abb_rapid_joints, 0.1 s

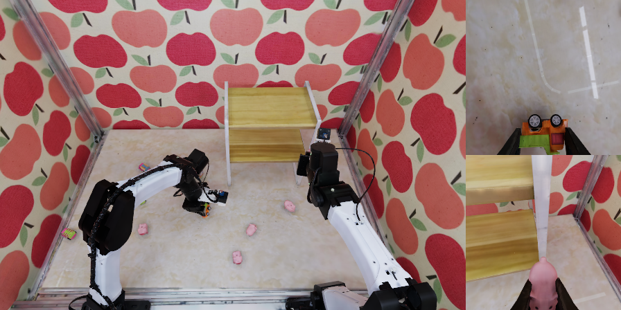R joints 8 69 56 -15 18 9, 388 -302 266, 87 -19 -45, -21 -98 1, 23. L joints -31 117 88 -56 18 70, 319 53 58, -9 -31 -95, -98 22 2, 45. Camera -110 -40 890, 63 -1 -78, -2 -100 0
T_ROB_R: MoveAbsJ [7.6,68.7,56.1,-15.2,17.5,9.2], vmax, fine, tool0;
T_ROB_R: g_MoveTo 22.6;
T_ROB_L: MoveAbsJ [-30.7,116.9,87.7,-56.0,17.9,70.3], vmax, fine, tool0;
T_ROB_L: g_MoveTo 44.9;

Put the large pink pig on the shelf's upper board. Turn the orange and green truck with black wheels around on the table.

T_ROB_R: MoveAbsJ [11.4,68.4,64.7,-24.4,20.3,10.8], vmax, fine, tool0;
T_ROB_R: g_MoveTo 18.4;
T_ROB_L: MoveAbsJ [-33.4,115.0,90.6,-60.8,8.8,67.6], vmax, fine, tool0;
T_ROB_L: g_MoveTo 40.4;
